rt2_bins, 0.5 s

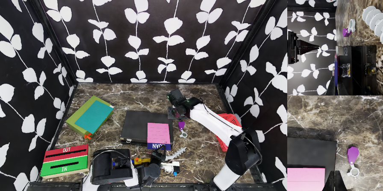R 359 -133 152, 43 0 -90, -1 -100 -1, 0. L 192 -61 92, 87 -48 -13, -13 4 -99, 4. Camera -114 51 893, 64 -1 -77, 0 -100 1

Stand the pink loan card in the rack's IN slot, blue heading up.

0 128 128 128 128 128 128 255 140 149 172 118 139 142 255
